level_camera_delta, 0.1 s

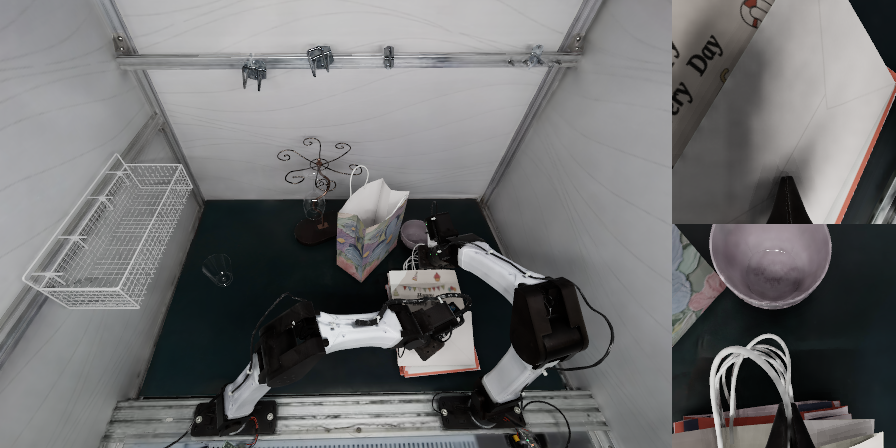R 299 784 528, 7 88 47, 100 -5 -4, 3. L 248 814 296, 42 87 26, 51 1 -86, 0. Camera 890, 0 76 65, 100 -1 0

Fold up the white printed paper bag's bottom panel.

R501518484494499498497 L493519504494503509501
